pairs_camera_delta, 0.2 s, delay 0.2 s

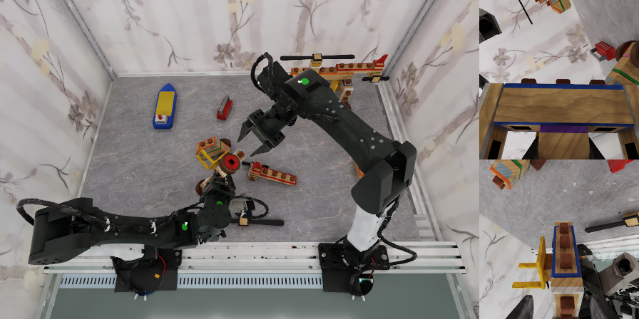R 21 -36 744, -59 54 60, 67 74 -2, 49. L -48 33 774, 16 -82 54, -46 43 78, 31. Camera 879, -2 -47 -88

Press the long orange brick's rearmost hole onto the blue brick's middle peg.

R: position x=+54 y=-24 z=+38 rotation rx=+7.8 ry=+0.5 rz=-3.7 grip=+8 | L: position x=+0 y=-3 z=-3 rotation rx=+0.0 ry=+0.9 rz=-1.6 grip=-31
